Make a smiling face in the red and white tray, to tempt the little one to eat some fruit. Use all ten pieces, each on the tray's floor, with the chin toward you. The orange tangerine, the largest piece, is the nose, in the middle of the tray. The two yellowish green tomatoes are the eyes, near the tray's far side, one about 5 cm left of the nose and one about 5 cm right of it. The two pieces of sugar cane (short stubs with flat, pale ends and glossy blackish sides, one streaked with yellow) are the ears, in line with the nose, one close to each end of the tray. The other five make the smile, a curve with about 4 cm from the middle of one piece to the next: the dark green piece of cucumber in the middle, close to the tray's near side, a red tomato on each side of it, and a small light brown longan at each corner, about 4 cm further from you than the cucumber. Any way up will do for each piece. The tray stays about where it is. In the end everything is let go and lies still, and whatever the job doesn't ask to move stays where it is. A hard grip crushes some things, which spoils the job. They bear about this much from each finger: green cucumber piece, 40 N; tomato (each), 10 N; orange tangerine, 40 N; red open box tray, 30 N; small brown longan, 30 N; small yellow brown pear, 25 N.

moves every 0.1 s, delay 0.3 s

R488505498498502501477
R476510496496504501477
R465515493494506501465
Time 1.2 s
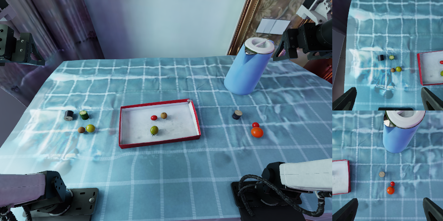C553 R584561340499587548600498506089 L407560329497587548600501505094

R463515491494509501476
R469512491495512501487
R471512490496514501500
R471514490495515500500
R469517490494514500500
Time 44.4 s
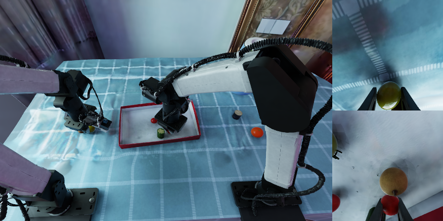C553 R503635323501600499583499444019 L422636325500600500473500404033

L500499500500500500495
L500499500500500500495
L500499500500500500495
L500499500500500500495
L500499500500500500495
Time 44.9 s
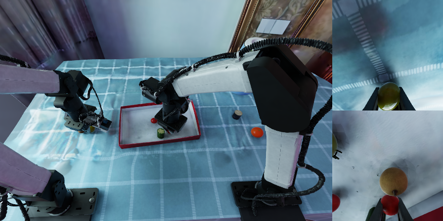C553 R503635323501600499583499444019 L422636325500600500473500404025

L500499500500500500495
R500499500500500500520 L500491500500500500509
R500498500500500500520 L500483500
R500490500500500500511 L501468500
R500483500 L501454501
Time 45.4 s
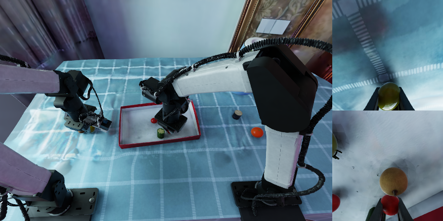C553 R503635323501600499583499444027 L422636325500600500473500404025

R500483500 L501459502
R500470501 L506465499500498500500
R501458501 L511472495497496500500
R512451501501499501511 L517474498498494500500
R525449499501498501511 L522475502499492500500
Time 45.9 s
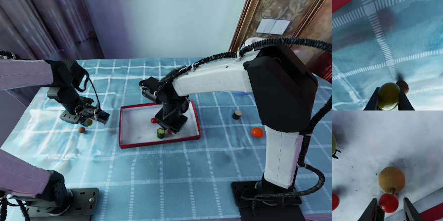C553 R503634322502600498583497444038 L422626327500600502473502404025

R530455499501497501506 L521480501499492500500
R538465498501496500511 L520484502499491500500
R546478495500495499511 L520487502499491500500
R551485493499494498506 L522489503499491500500
R551486496500493499500 L524492504498491501500
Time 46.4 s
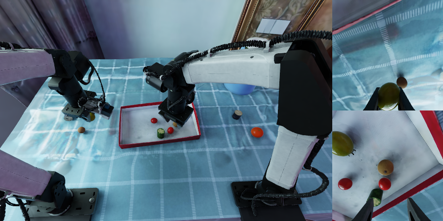C553 R508620324499600500582501443053 L428619328500600501478501402025

R548486498501492501500 L524494505498490501500
R547488497501492501500 L523494505498490501500
R547489498501492501500 L522494505499490501500
R546490498502491501500 L522495505499490501500
R545491497502491501500 L522496506499490501500
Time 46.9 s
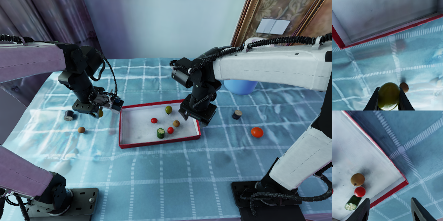C553 R528619322501600497584498445059 L437618330500600501485501401025

R545492497502490501500 L523496506499491501500
R545492498502490501500 L523496506499491501500
R545493497502490501500 L523496506499491501500
R545493496501490500500 L523496506499490501500
R545493496501489500500 L523497506499490501500
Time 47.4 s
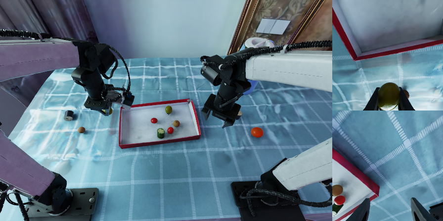C553 R549618323500600498586499448059 L446617334500600501494501400025

R545494496501489500500 L523497505499491501500
R545496495501489500500 L530499508499491501500
R544497494501489500500 L538500510499491501500
R542498494501489500500 L543501512500491500500
R533498495502489500500 L535501508500492501500
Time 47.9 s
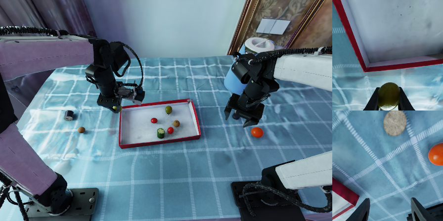C553 R565618323499600498587499451059 L453617337500600500501500400025

R528499497502489500500 L529502506499492501500
R524500498503490499500 L525503506499492501500
R522501500503492499500 L524505506499493501500
R519502502504492499500 L521505503499494501500
R516501505505493499500 L518503502499495501500
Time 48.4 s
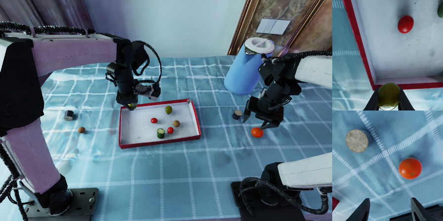C553 R580619321499600496589499455059 L466619342500600501507500400025

R514501506505494499500 L516502501500496501500
R512501506504495499500 L515501501500496500500
R511501506504495498500 L514501501500497500500
R511502506504496498500 L514501502500497500500
R512503505503496499500 L515502503
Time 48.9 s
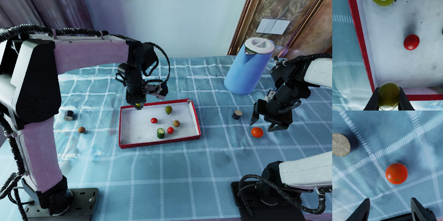C553 R585621320498600496591500459059 L472621343500600500510500401025

R510502505503497499500 L513501501
R507501505503497499500 L511500500
R504501505503497498500 L509499499
R504500505503497498500 L508498499
R504500505502497499500 L507499498
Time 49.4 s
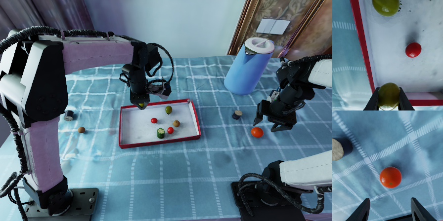C553 R588621320498600497592500460059 L474622344500600500512500401025

R504500505502497499500 L507499498
R503500504502498499500 L506499498
R502499504 L503500499
R501499502
hold
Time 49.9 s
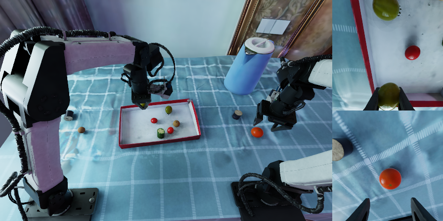C553 R588622321499600498592501462059 L476622344500600500512500401025

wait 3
L502505502
L504511503
L504515503
L504517503
L504518504
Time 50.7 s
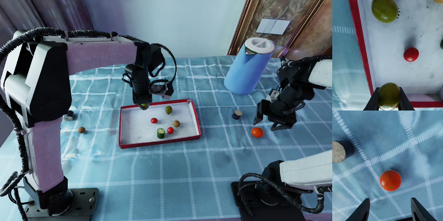C553 R589622321499600499593501463059 L476624344499600498513498401025

L504521503
L503524502
L503524502
L501524500
L500523498
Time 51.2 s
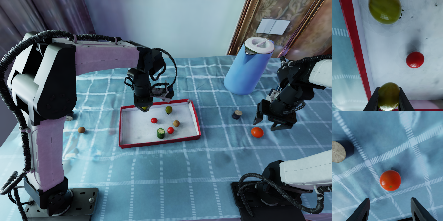C553 R589622321499600499593501463059 L476628344499600498513498401025

L500518499
L502511501
L503507503503500499500
L502506502
L502506501
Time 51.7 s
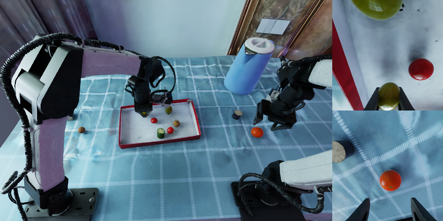C553 R589622321499600499593501463059 L476634343499600498513498401025

L501506501
L501506500
L500504500
hold
hold
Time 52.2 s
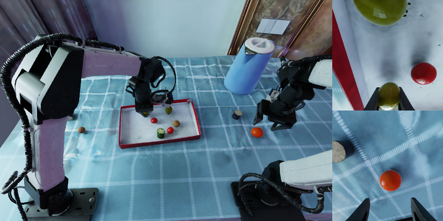C553 R589622321499600499593501463059 L476635343500600499513499401025

L499499500500500500517
L499498499500500500517
L499491499499500500509
L499483499
L500469499
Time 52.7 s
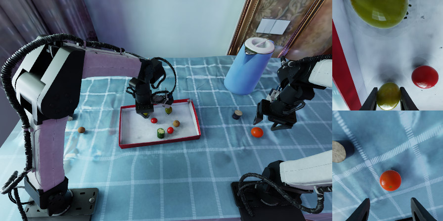C553 R589621321499600499593501463059 L477636343500600500513500401041

L500456499
L502455498
L501459494
L506467485
L510471482
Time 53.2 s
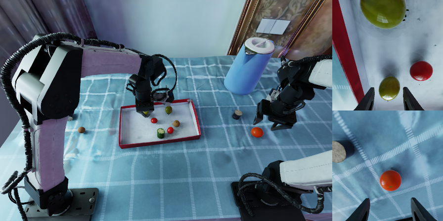C553 R589621321499600499593501463059 L477630345500600499513500401042

L514472483
L512473485503499498500
L508475488503499498500
L504477490502498498500
L503479490
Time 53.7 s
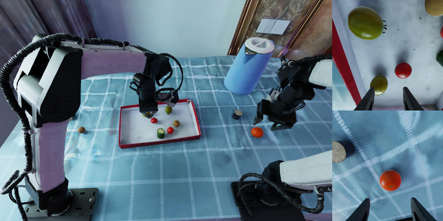C553 R589621321499600499593501463059 L482628339498600498512498401042

L502481490
L502481490
L503481489
L500481491
L498481493
